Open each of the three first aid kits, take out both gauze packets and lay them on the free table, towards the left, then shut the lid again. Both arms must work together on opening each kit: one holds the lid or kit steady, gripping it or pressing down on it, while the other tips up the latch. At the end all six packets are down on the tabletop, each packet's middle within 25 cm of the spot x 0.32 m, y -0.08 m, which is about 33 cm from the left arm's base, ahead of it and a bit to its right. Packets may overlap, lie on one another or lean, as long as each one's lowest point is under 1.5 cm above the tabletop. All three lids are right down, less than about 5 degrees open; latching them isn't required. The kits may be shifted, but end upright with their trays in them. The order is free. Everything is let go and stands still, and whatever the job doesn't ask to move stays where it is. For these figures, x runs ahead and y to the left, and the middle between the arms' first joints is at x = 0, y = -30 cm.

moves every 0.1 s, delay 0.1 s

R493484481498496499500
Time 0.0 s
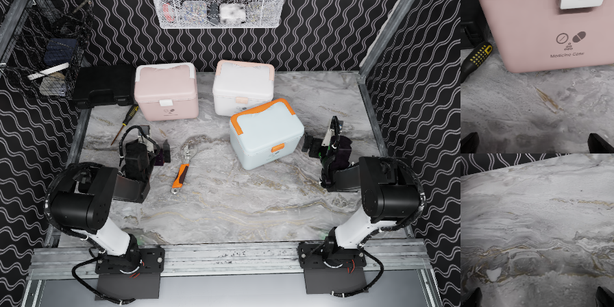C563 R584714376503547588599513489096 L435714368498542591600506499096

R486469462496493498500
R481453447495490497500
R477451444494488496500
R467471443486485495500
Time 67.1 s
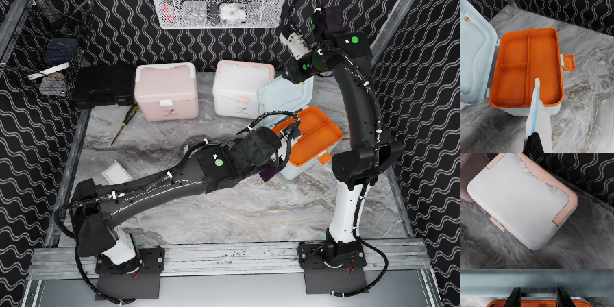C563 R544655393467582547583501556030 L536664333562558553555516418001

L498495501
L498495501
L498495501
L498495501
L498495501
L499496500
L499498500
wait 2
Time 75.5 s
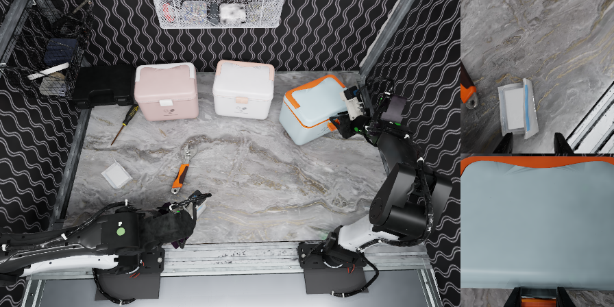C563 R590690380463564568589501547030 L475695296538580547566512426038

R525488545503509500490
R524488543504509500490
R523488542504508500490
R521488540503508500490
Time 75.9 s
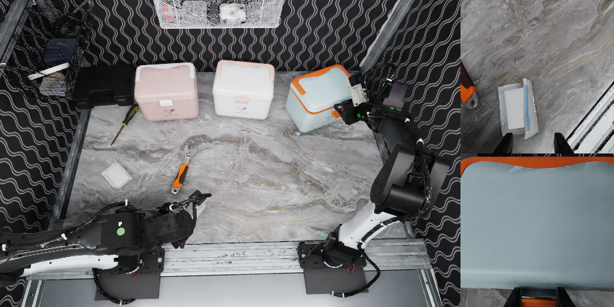C563 R596690392468564570591501541030 L475695296538580547566512426038

R520488539503508499490
R518491534503507499490
R517495531503507499490
R514499522503505499490
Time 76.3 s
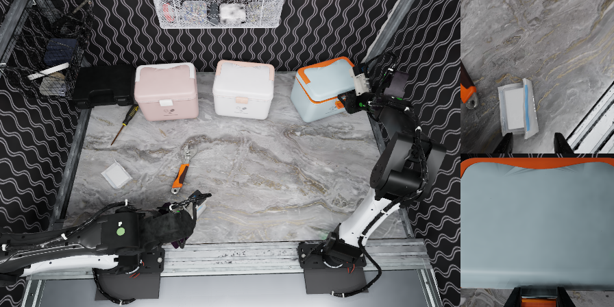C563 R601690403471563572593501536030 L475695296538580547566512426038

R511502515502505499490
R508500510502504499490
R507499508502503499490
R507499508502503499516
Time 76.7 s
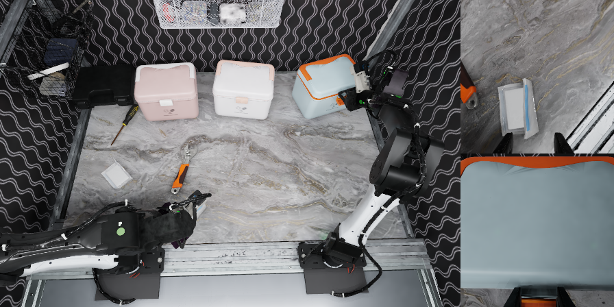C563 R602691405472563573594501535030 L475695296538580547566512426038

R507499508502503499516
R506500507501503499512
R505502505500503499500
R505503505
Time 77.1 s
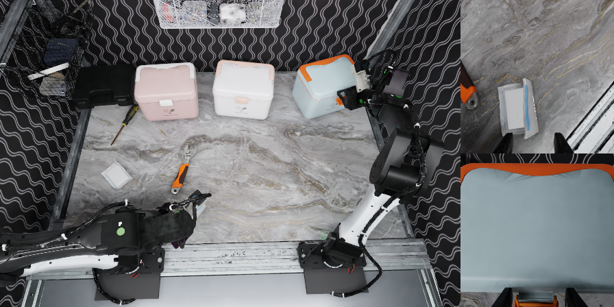C563 R602690406473561574594500534045 L475695296538580547566512426038

R505503504
R505503504
R505503504
R506494497498504500500
R508485489496505501500
R495477485494508501500
R481466483494510500500
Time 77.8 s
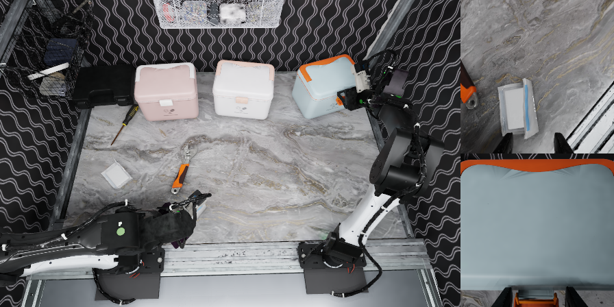C563 R603691405474563573594502533045 L475695296538580547566512426038

R459458484495513499500
R439460486494515498500
R429476483491516499500
R433493480487519499500
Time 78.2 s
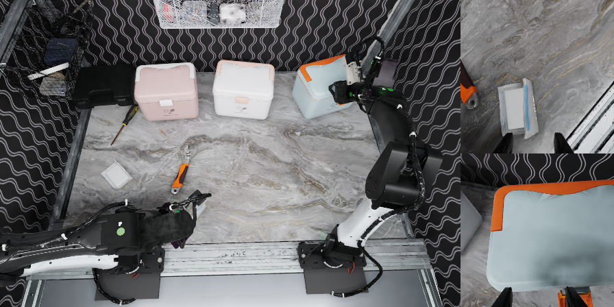C563 R587678402479565573596501526045 L475695296538580547566512426038

R441506477484521499500
R443509476484523498500
R443503479487522497500
R443500483490522497500
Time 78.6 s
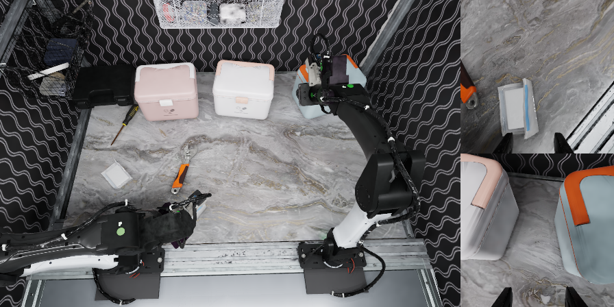C563 R560679395486575564599504517045 L475695296538580547566512426038

R443507487495522497508
R444515489500521497508
R443517491505520496511
R442511496509519496507
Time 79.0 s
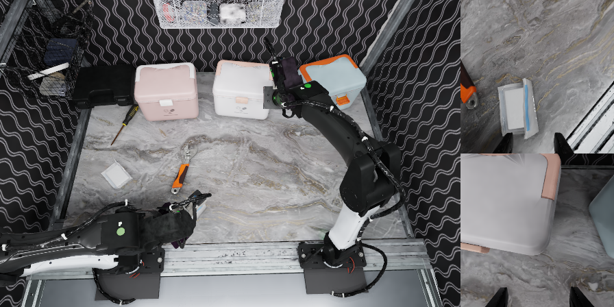C563 R535681390494578562600503506054 L475695296538580547566512426038

R451503503511518497507
R461497507513517498500
R476494508511515499500
R484494507510513498500
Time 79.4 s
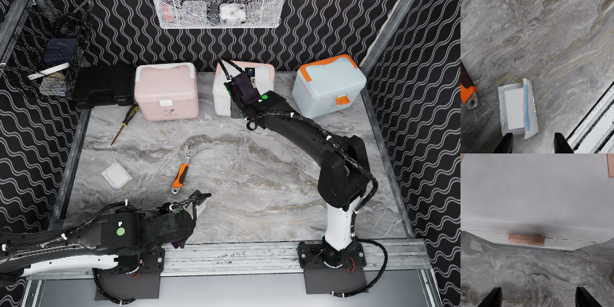C563 R515685388501574567600501497062 L475695296538580547566512426038

R490494506508511498500
R493496504506509497500
R499497503504507497500
R503498502503506497500
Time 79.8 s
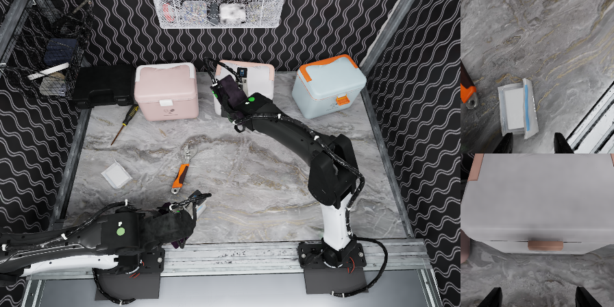C563 R509684389505570571600502491062 L475695296538580547566512426038

R506499501502505496500
R506499501502504496500
R505499501502503496500
R505499501502503496500
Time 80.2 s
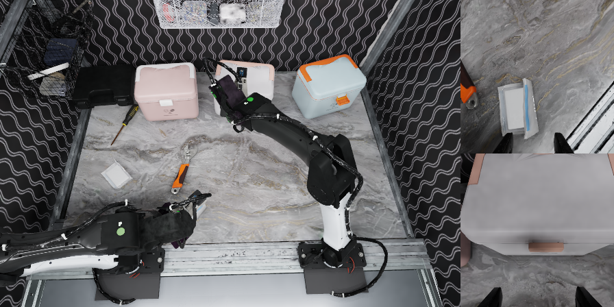C563 R509684389506570572599503489062 L475695296538580547566512426038

R505499501502503496500
R505499501502503496500
R505499501502503496500
R505499501502503496500
R504500500501503497500
R502501500500502498500
hold
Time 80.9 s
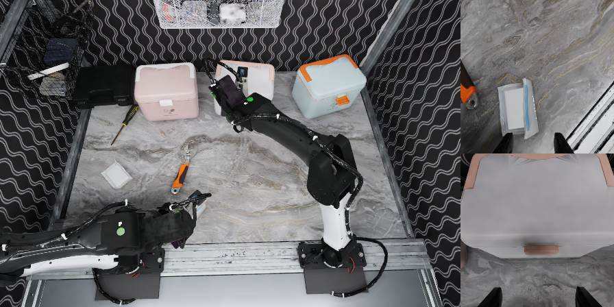C563 R510683390509568573599501487062 L475695296538580547566512426038

hold
hold
hold
hold
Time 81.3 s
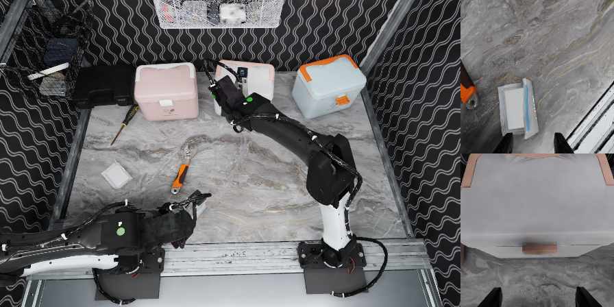C563 R511684390510568572599500487062 L475695296538580547566512426038

hold
hold
hold
hold
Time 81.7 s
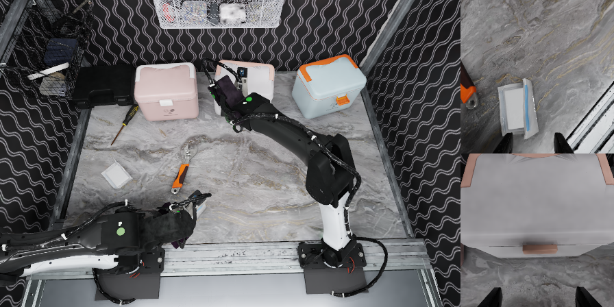C563 R511684389510569572599500486062 L475695296538580547566512426038

hold
R501509507
R503518514501499500500
R504525519
R504526520
R506524518501498501500
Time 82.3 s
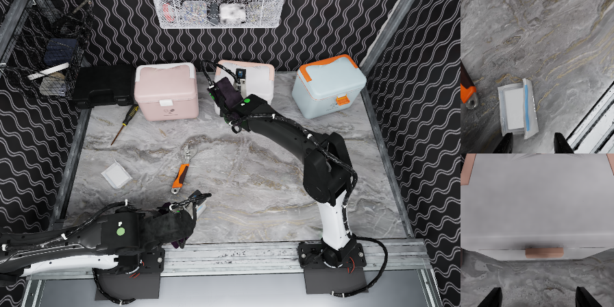C563 R510688392510568573599500486062 L475695296538580547566512426038

R504519516
R502516513500497501500
R500513513500497502500
R500512510499497501500
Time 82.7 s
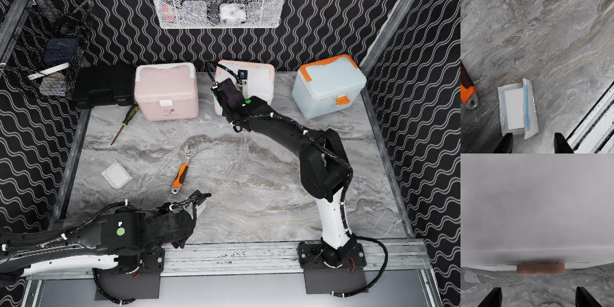C563 R512693396511567573599500486062 L475695296538580547566512426038

R501509510499497501500
R501507510
R500506511500498502500
R500505512501498503500
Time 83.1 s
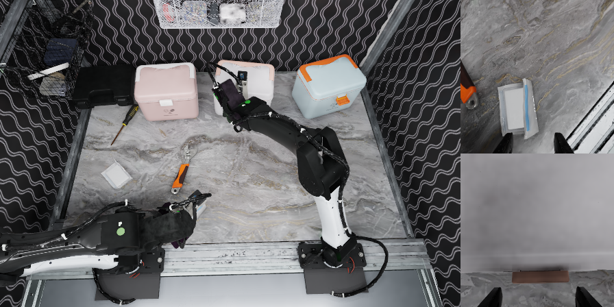C563 R512696398511568572599498486062 L475695296538580547566512426038

R499502510501498503500
R499500508501498503500
R499499507501498502500
R498499506501498502500
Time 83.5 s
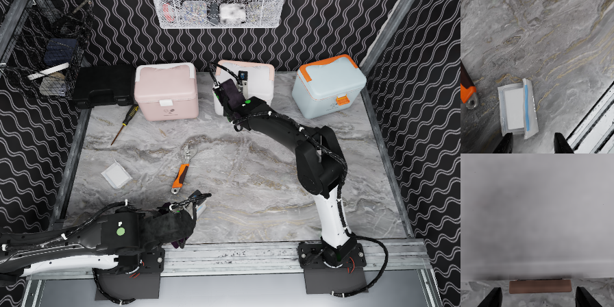C563 R512697399511568573599499486062 L475695296538580547566512426038

R499500506500498502500
R499500505500498502500
R499499505500498502500
R499500505500498502500
R499500505500498502500
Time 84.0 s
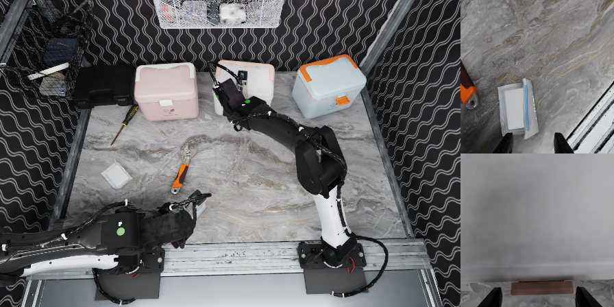C563 R512697399511568573599499486062 L475695296538580547566512426038

R500500505
R500501504
R500501504
R500500504
R500500504
R500501504
R500501504
R500501504
R500501504
R500500504
R500500504
R500501502
R499500501
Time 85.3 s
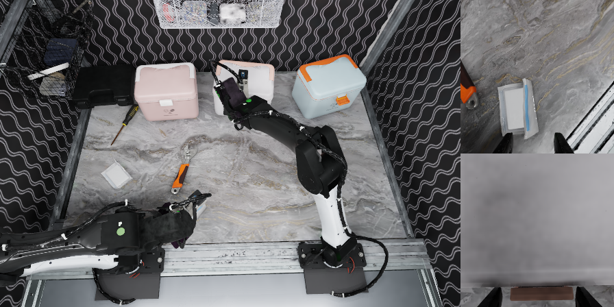C563 R512697400509568573599500487062 L475695296538580547566512426038

R499500501
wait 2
R499501501500499500491
R499501501500499500491
R500501501500499500482
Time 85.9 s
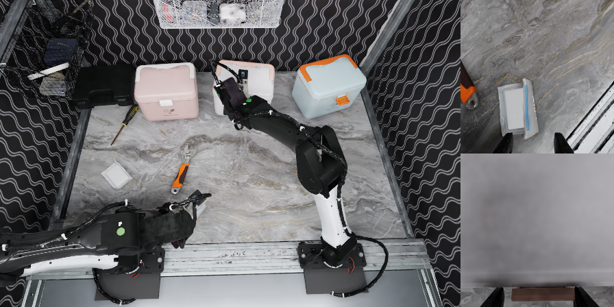C563 R512697400509568573599500487056 L475695296538580547566512426038

R500501501500499501482
R500501501500499501482
R499501500500499501482
R499501500500499501491
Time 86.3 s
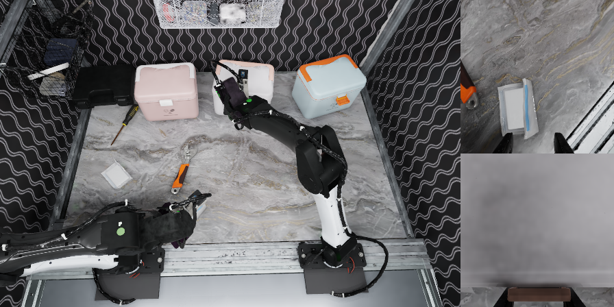C563 R512697401509568573599500488042 L475695296538580547566512426038

R499501500500499501491
R504501491500499500491
R510501481
R516501469
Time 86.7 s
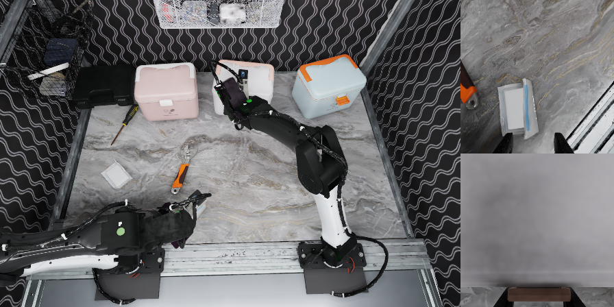C563 R512697400509567574599500488042 L475695296538580547566512426038

R521501460498499500490
R525501454497499500490
R526501452497499500490
R526501448498498500490 L515492522499506499500
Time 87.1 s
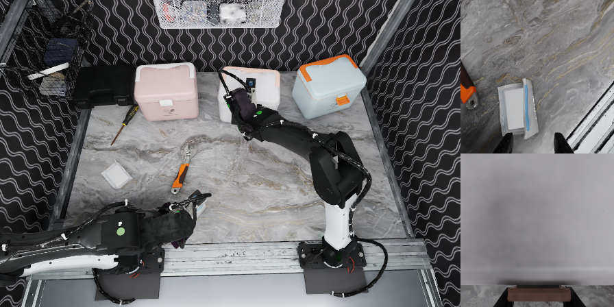C563 R519697391507566574600500491042 L475695296538580547566512426038

R527501447498498500490 L530484544499513497500
R527501445498497500490 L544477562499519495500
R527501446498497500490 L556475560500529493500
R527501446498497500490 L561473556501534491496
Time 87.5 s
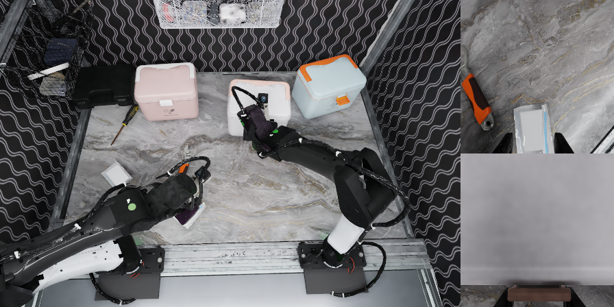C563 R527697375504567574600500494042 L479691313537582544567510426038

R527501446 L562472555501535490500
R526501448499498500490 L559469556501533489495
R526501450499498500490 L557470556501532489500
R525501454 L554474554500531490500
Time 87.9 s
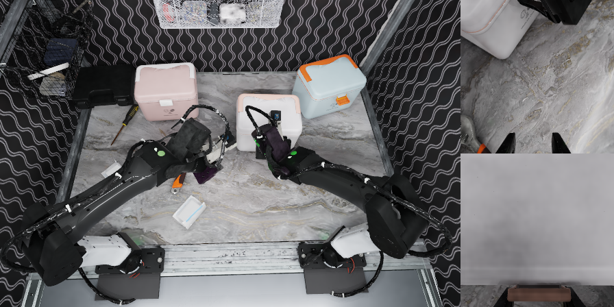C563 R535697360501567574600500499042 L496684336552579532546505412034

R525501456499499500490 L550477552498530492500
R522501461 L547480550497529493500
R521501464499499500490 L544483548495528494500
R515501476 L540493536494526495495
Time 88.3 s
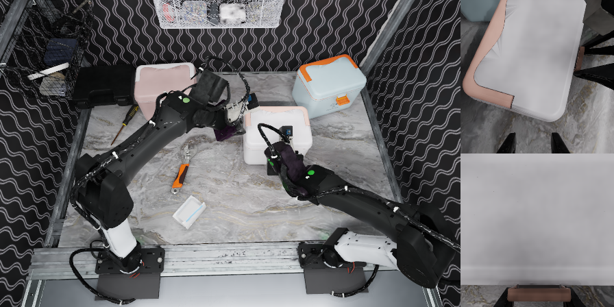C563 R542697347498567574600500502042 L513673361565573521524506403033

R510501486 L537503525492523497495
R506500493 L533522503490517500500
R505500494 L530535490489511501500
R504500494 L517543479488507503500
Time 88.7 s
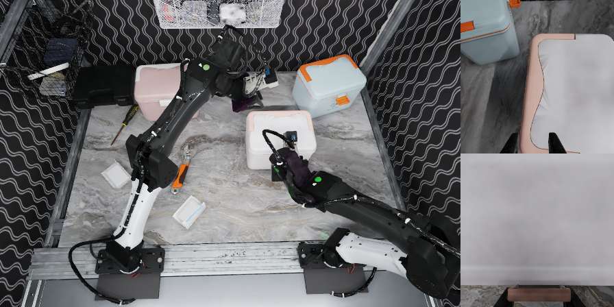C563 R544697344497568573600500503042 L527671376571569512508509401029

R504500494 L515536480491505501500
R504500494 L509528488494504500500
R505500494 L505509495498502496500
R505500494 L504495498501502494500
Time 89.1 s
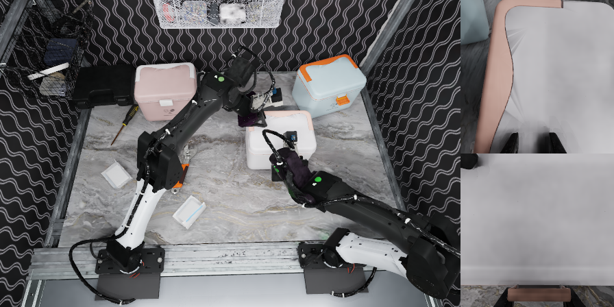C563 R544697344497568573600500503042 L531686371567574501503499400029

R504500495 L502500496500501495500
R504500496 L502502496499501496500
R504500496 L501505496498501497500
R504500496 L501507496497501498500
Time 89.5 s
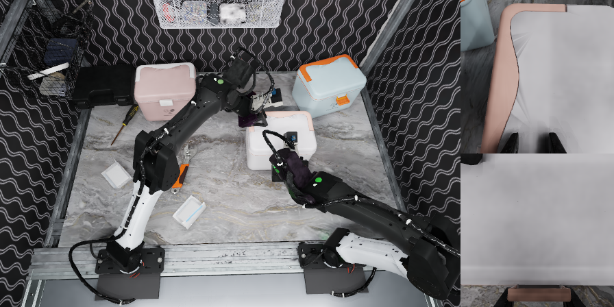C563 R544697343497568573600500503042 L531686372569572504503502400029

R504500496 L499510495497501499500
R504500496 L498513494496501499500
R504500497 L497515494496501500500
R503500498 L497515495496501501500
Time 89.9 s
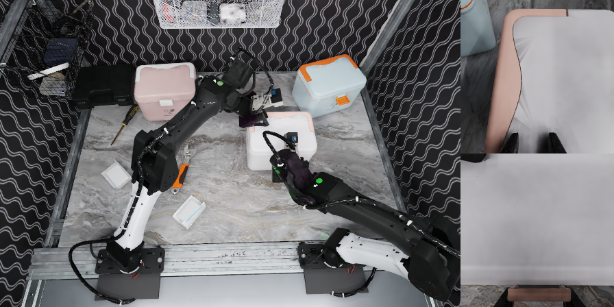C563 R544697343498568573600500503042 L532686372571570504503503400029

R502500500 L497515495496501502500
L496515495496500503500
L496515496496500503500
L495515496496500503500
L495515496496500503500
L495515496496500503500
L495515496496500503500
L495515496496500503500
L495515496496500503500
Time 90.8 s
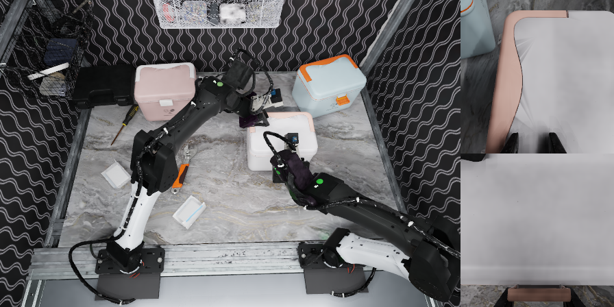C563 R545697343498568573600500503042 L533686372572569504502503400029

L495515496495500503500
L496514495495500503500
L496515495495500503500
R501499499493501501490 L496515495495501503500
R500497498486501501490 L496514495495500503500
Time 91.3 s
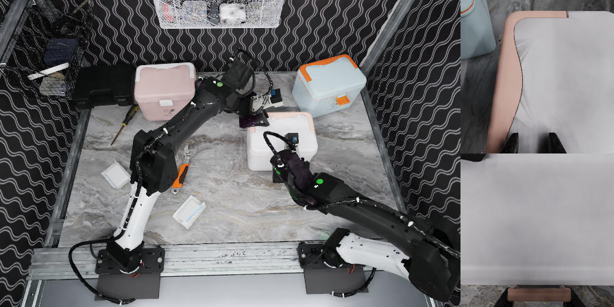C563 R545697343498568573600500503042 L533686372572569504502504400029

R498496497479500501490 L496514495495500503500
R497496498476499501490 L496514495495500503500
R498494497478499501490 L496515495496500503500
R498493496480498501490 L496515495496500504500
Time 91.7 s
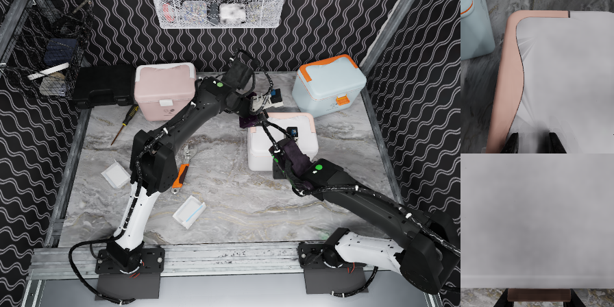C563 R545697342499581559600500501042 L533686372573569504502503400029

R498491496486498501490 L495514495495500504500
R497490497491498501490 L495515496495500504500
R497490498501498501490 L495514496495500504500
R497491499507498500490 L496514496496500504500
